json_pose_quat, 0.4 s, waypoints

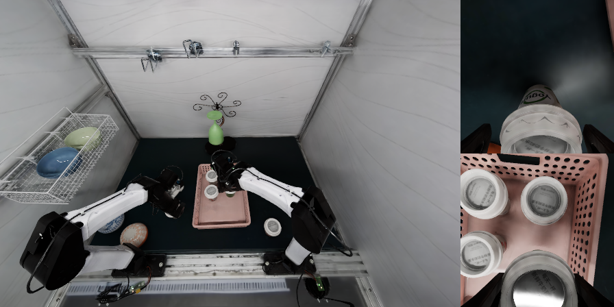R 294 -67 134, 37 4 -93, 10 -100 -1, 71. L 212 209 69, 7 -3 -100, -40 -91 0, 93. Camera -66 -60 794, 65 -1 -76, -1 -100 0
{"right": {"position": [0.294, -0.067, 0.134], "rotation": [0.014, -0.981, -0.047, -0.190], "gripper": 0.071}, "left": {"position": [0.212, 0.209, 0.069], "rotation": [0.006, 0.978, -0.207, 0.037], "gripper": 0.093}}

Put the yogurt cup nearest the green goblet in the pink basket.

{"right": {"position": [0.302, -0.071, 0.077], "rotation": [-0.003, -0.978, -0.021, -0.207], "gripper": 0.067}, "left": {"position": [0.212, 0.208, 0.067], "rotation": [0.006, 0.977, -0.208, 0.035], "gripper": 0.094}}
